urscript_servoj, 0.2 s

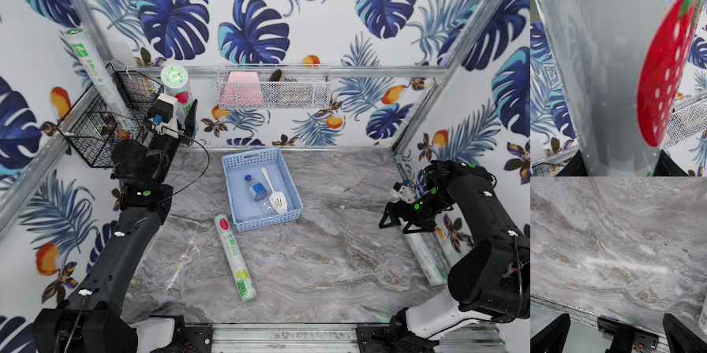R joints -16 96 86 -87 -17 -17, 274 -336 159, -4 32 -95, -3 -95 -32, 87. L joints -2 76 67 35 15 15, 421 247 496, 86 -30 42, -16 -93 -34, 48. Camera -56 61 808, 63 0 -78, 0 -100 0
servoj([-0.2857, 1.6676, 1.4959, -1.5227, -0.2950, -0.2912]) # right
rq_move(20) # right
servoj([-0.0315, 1.3328, 1.1752, 0.6181, 0.2681, 0.2550]) # left
rq_move(125) # left

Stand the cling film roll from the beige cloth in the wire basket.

servoj([-0.3627, 1.6972, 1.5328, -1.5129, -0.1184, -0.4201]) # right
rq_move(10) # right
servoj([0.0047, 1.4098, 1.3731, 0.3998, 0.1642, 0.1814]) # left
rq_move(242) # left
